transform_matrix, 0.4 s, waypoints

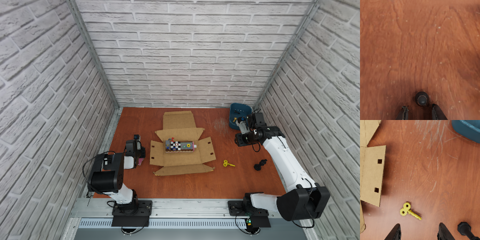R 298 -273 206, 41 8 -91, 19 -98 0, 41. L 343 321 16, 70 3 -71, 3 -100 0, 24. Camera -124 64 901, 63 -1 -78, 0 -100 1
right matrix: 0.891 0.187 0.413 0.298 0.171 -0.982 0.077 -0.273 0.420 0.002 -0.907 0.206; gripper: 0.041
left matrix: 0.710 0.034 0.703 0.343 0.022 -0.999 0.026 0.321 0.704 -0.003 -0.711 0.016; gripper: 0.024

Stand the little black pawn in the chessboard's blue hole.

right matrix: 0.891 0.188 0.414 0.298 0.171 -0.982 0.077 -0.273 0.421 0.002 -0.907 0.207; gripper: 0.042
left matrix: 0.678 0.035 0.734 0.354 0.016 -0.999 0.033 0.321 0.735 -0.011 -0.678 0.023
